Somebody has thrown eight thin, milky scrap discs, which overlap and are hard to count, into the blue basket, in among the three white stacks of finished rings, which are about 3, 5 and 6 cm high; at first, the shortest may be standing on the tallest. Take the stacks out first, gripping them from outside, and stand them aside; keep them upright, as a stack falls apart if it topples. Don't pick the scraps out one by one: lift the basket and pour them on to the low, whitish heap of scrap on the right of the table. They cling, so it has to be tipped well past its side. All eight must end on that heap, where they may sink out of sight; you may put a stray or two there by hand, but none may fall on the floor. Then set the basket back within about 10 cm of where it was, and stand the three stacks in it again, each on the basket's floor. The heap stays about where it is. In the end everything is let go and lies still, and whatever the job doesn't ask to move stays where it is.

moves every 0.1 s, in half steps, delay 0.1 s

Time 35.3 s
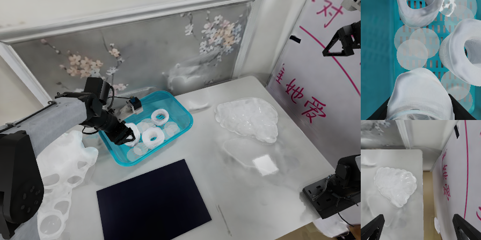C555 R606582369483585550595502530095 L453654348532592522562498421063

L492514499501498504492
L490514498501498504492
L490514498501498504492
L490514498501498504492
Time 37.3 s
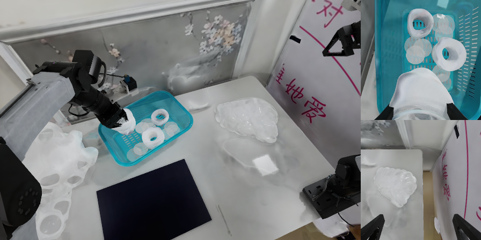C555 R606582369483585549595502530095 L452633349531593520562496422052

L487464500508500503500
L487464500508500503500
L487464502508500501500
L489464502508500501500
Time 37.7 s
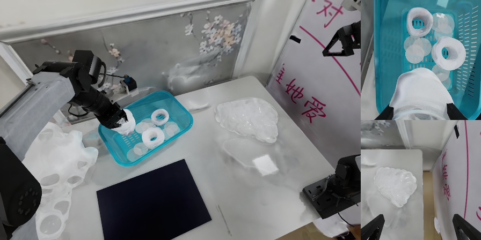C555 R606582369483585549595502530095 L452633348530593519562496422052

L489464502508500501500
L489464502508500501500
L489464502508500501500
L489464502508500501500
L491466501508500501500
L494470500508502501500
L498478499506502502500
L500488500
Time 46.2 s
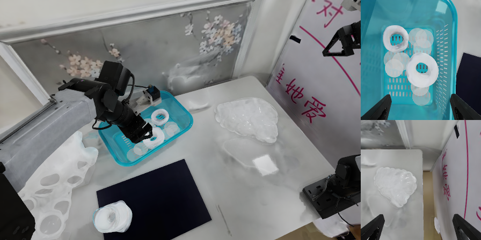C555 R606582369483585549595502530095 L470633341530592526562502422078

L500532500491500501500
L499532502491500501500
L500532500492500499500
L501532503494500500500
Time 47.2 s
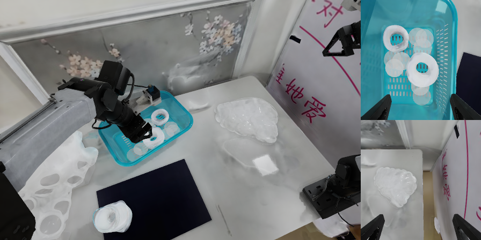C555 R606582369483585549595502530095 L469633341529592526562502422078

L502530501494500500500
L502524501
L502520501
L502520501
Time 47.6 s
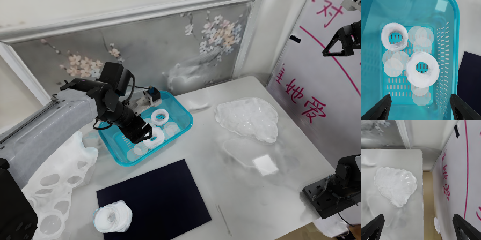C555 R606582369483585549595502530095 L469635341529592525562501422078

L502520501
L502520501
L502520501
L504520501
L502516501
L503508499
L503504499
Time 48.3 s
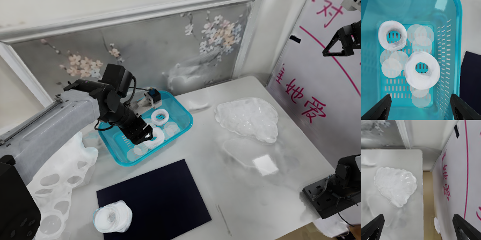C555 R606582369483585549595502530095 L469637341529593523562500422078

hold
L506532506
L512558515
L517582519498502499496
L520596520
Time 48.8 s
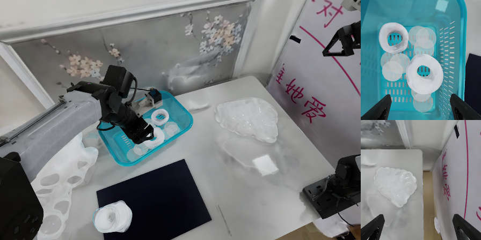C555 R606582369483585549595502530095 L470642343529593523562500422078

L526584518498502499495
L529570519
L527550514503500499492
L524538509503500499492
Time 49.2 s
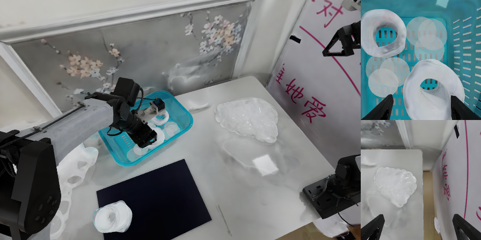C555 R606582369483585549595502530095 L472654346530593522561499421071

L517528506502500501492
L508522501500498500492
L506516496497498501492
L505512493497498501492
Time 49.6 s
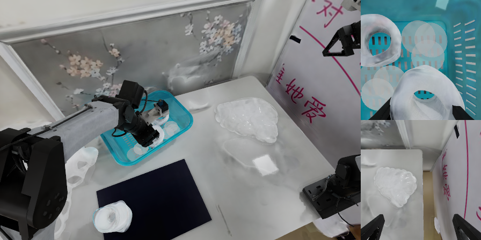C555 R606582369483585549595502530095 L474656348530592523561500420059

L505512491497498501492
L505512493497498501492
L505512493497498501492
L505512491497498501492
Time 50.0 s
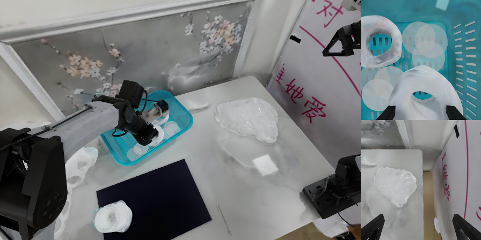C555 R606582369483585549595502530095 L474656348530592523561500420049

L505512491497498501492
L503514491496498501495
L503512491496496501495
L495476483496498501506
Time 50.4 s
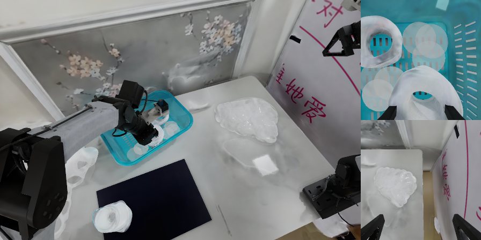C555 R606582369483585549595502530095 L474656348531592524561500420048

L489440477
L480404472
L475370470
L473346475
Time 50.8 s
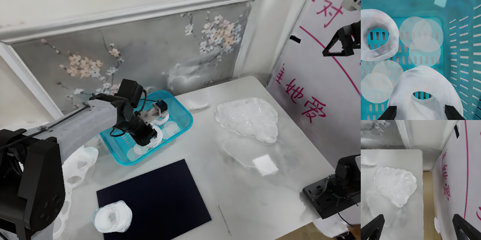C555 R606582369483585549595502530095 L472650345529594520561498421048

L472342473
L480390472
L489436471
L497474473
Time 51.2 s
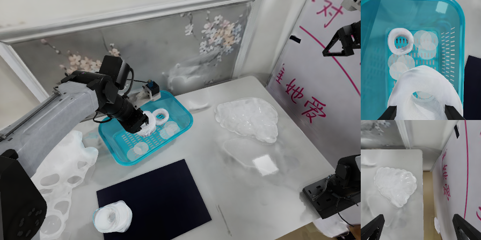C555 R606582369483585549595502530095 L468632345530592524562500421048

L499484478
L502482488
L503480491
L503480492
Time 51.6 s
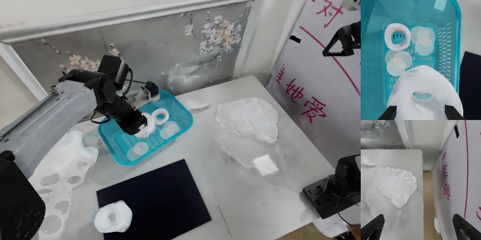C555 R606582369483585549595502530095 L468633343529593521562499421048

L503478492
L503478492
L503478492
L503478492
L504478495
L502478494
L504478495
L504478495
L504478495
L504478495
L504478495
L504478495
L504478495
L503478497
L503480499
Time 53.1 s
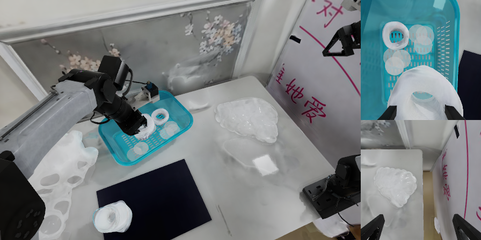C555 R606582369483585549595502530095 L468633342529593520562498421048

L503482499
L503484499
L502484501
L508484471
L513486441
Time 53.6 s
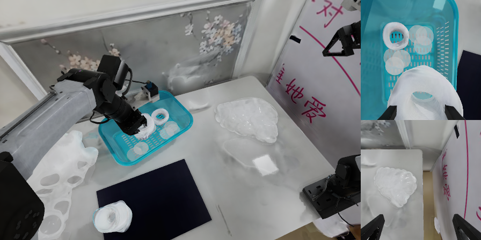C555 R606582369483585549595502530095 L468632342530593521562498421048

L516488414
L516490438
L518494445506496500500
L514504443504494501500
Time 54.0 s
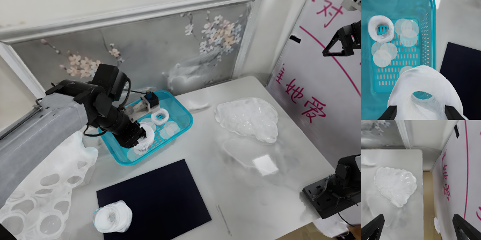C555 R606582369483585549595502530095 L470629330531593521559498419048

L511514421501494503500
L510504444503494503500
L511500446504494501500
L510504444504492501500
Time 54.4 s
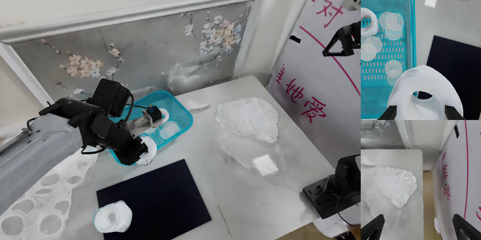C555 R606582369483585549595502530095 L472629318531593521559498419048

L509512422501492503500
L507510441501494503500
L507510445504494501500
L508518443503492503500
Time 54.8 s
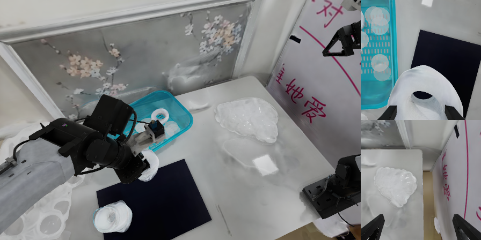C555 R606582369483585549595502530095 L475628307532592521558498419048

L506528424501492504500
L507518445501492503500
L503536463504490501500
L502560471504490501500
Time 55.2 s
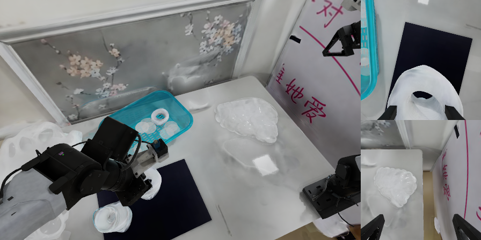C555 R606582369483585549595502530095 L476630296532592521558498419048

L501584462501490504500
L504560476503492503500
L505556493506492500500
L505562504510492497500
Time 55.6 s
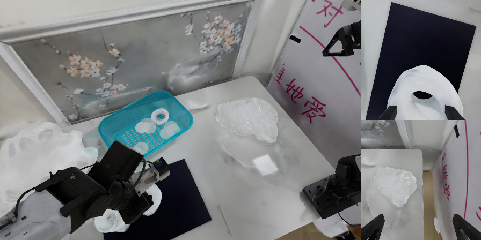C555 R606582369483585549595502530095 L476641289530594519559497419048

L501560503509492499500
L501564504506494500500
L506566513508494501500
L502566511506494502500
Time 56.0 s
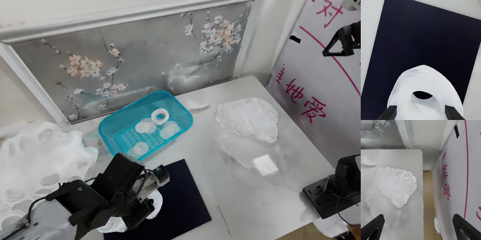C555 R606582369483585549595502530095 L476650288531593521560498420048

L499560508504494501500
L500534511506494500531
L500520511506496500531
L498516506504496501519
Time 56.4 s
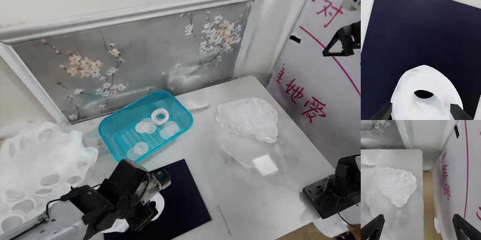C555 R606582369483585549595502530095 L477655289531592522560499420077

L494518500501496504500
L492520497499496504500
L492520497498496506500
L491480512498496506500
L490440526499496504500
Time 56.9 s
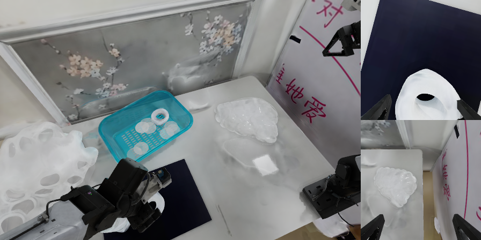C555 R606582369483585549595502530095 L477655290532592523560499420078

L492406550
L488394564
L484426562
L482468557491502507500
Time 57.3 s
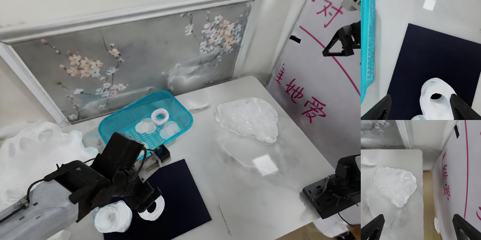C555 R606582369483585549595502530095 L478634303534589529563502422078

L481504553486502510500
L483518558488504509500
L488514570492504505500
L492512576
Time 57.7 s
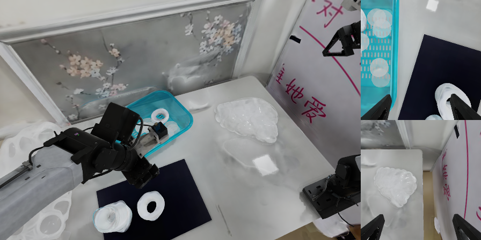C555 R606582369483585549595502530095 L476633314532591525563500422078

L492516580497502503496
L494518581
L493520578
L494520581
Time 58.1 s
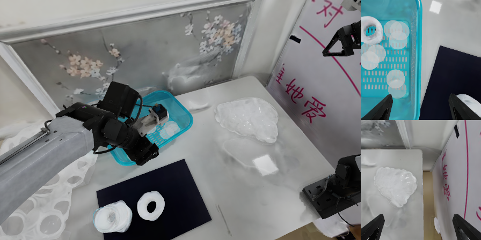C555 R606582369483585549595502530095 L475633328532591526562501422075

L492522580496502501500
L493522578
L491524578496502501500
L492524576493502502500
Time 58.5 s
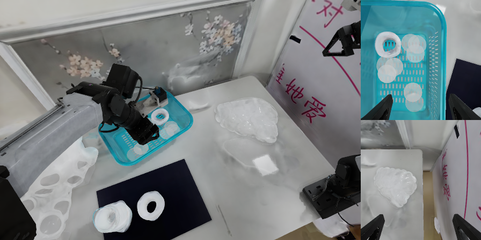C555 R606582369483585549595502530095 L475633343532591527562501422075

L494526570493502502500
L494528547492502504500
L493532531490502503495
L493530525490502503495
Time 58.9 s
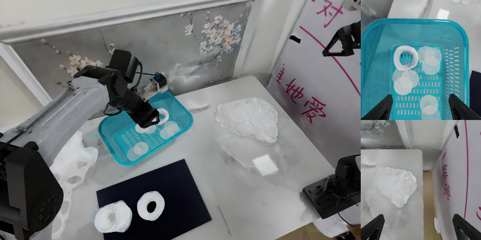C555 R606582369483585549595502530095 L475633354533590528562502422073

L495528532491502501500
L492530527491500501500
L491534520490500503500
L493534512490500503500
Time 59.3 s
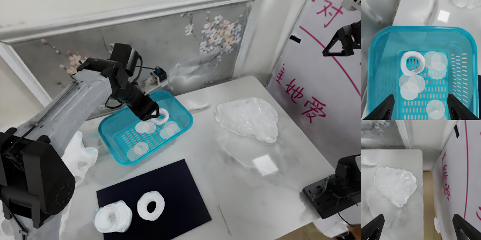C555 R606582369483585549595502530095 L474633360533590528562501421071

L495532513490500503500
L495532513490500503500
L493534514490500503500
L492536510490500503500
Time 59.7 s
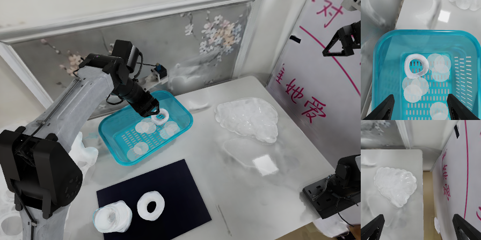C555 R606582369483585549595502530095 L475632363533590528561502421071

L492536504490500503500
L494536498491500501500
L494534498493500502500
L496532499493500502500
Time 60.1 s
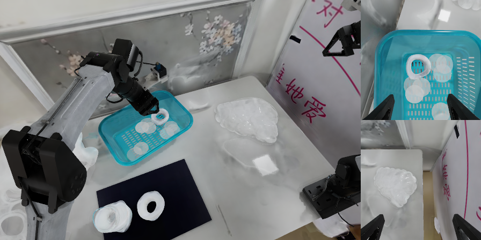C555 R606582369483585549595502530095 L474633363533590527561501421071

L494534498493498502500
L494532500493498502500
L496532501493498502500
L496532501493498502500
L496532501493498502500
L496532501493498502500
L496532501493498502500
L496530501495498502500
L496520501
